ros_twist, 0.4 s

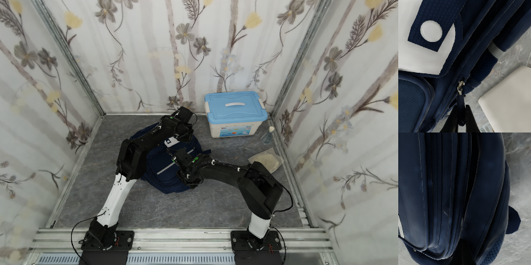R 239 -5 66, 19 25 -95, -60 -74 -31, 0. L 505 -20 66, 38 -31 -87, 85 -25 45, 10. Camera -134 -64 880, 63 -1 -77, 0 -100 1

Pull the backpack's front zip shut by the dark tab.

right_twist: {linear: {x: 0.001, y: 0.000, z: 0.000}, angular: {x: 0.00, y: 0.00, z: 0.00}}
right_gripper: {position: 0.000}
left_twist: {linear: {x: 0.021, y: 0.013, z: 0.000}, angular: {x: -0.04, y: -0.01, z: 0.15}}
left_gripper: {position: 0.006}
